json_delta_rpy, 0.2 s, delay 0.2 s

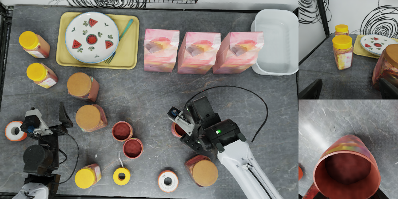R 289 -149 79, 1 11 -99, 80 -60 -6, 56. L 356 323 109, 95 21 -23, 22 -98 3, 90. Camera 277 3 865, 15 -1 -99, 2 -100 1

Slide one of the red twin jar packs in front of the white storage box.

{"right": {"position": {"x": 8.3, "y": -15.5, "z": -0.3}, "rotation": {"roll": -0.2, "pitch": 0.0, "yaw": -7.9}, "grip": 0.61}}
